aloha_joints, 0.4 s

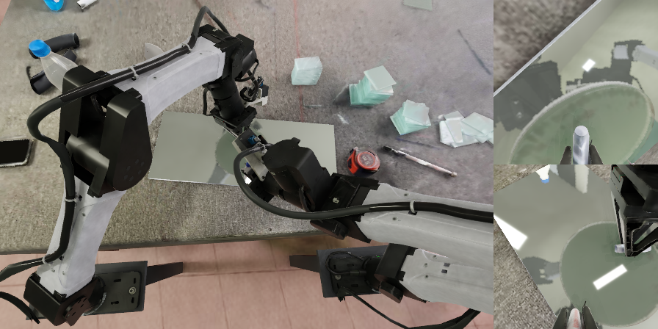R joints 50 81 29 9 4 5, 234 -35 75, 52 52 -67, 70 -72 -2, 10. L joints -36 146 125 -75 23 10, 343 -28 26, -28 -26 -92, -65 -66 38, 12. Camera 57 -6 571, 35 -5 -93, -6 -100 3
[-0.630, 2.541, 2.186, -1.302, 0.397, 0.170, 0.13, 0.877, 1.407, 0.498, 0.158, 0.078, 0.090, 0.11]

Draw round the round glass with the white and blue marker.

[-0.634, 2.585, 2.162, -1.299, 0.355, 0.173, 0.00, 0.941, 1.456, 0.528, 0.156, 0.173, 0.117, 0.00]
